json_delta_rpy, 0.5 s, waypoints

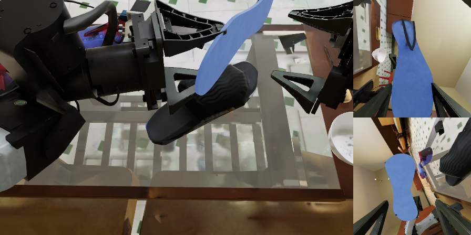R 312 -161 242, 52 83 -22, -38 -1 -93, 92. L 269 -47 280, 20 -98 -2, 16 2 99, 76. Camera 68 -12 539, 41 2 -91, 2 -100 -1

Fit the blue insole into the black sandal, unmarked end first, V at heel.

{"right": {"position": {"x": -10.8, "y": 4.1, "z": 0.5}, "rotation": {"roll": 4.3, "pitch": -0.3, "yaw": 1.7}, "grip": 1.00}, "left": {"position": {"x": 6.6, "y": -2.6, "z": -25.5}, "rotation": {"roll": 0.2, "pitch": 5.6, "yaw": 2.4}, "grip": 0.39}}
